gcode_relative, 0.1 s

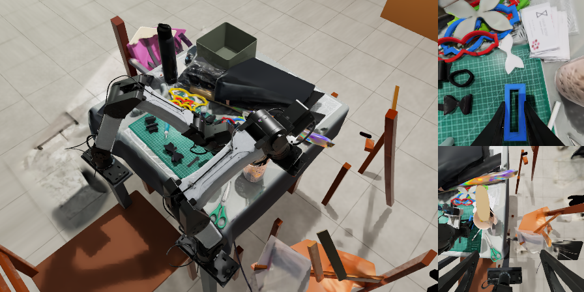R 273 -305 310, 47 1 -88, -2 -100 -2, 95. L 334 -62 30, 51 -12 -85, -24 -97 -1, 31. Camera -228 -502 1060, 44 38 -81, 66 -75 0

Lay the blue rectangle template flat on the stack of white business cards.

T2 G91 G1 X18.5 Y-7.9 Z3.7 A-0.2 B0.2 C-6.0 S28.2
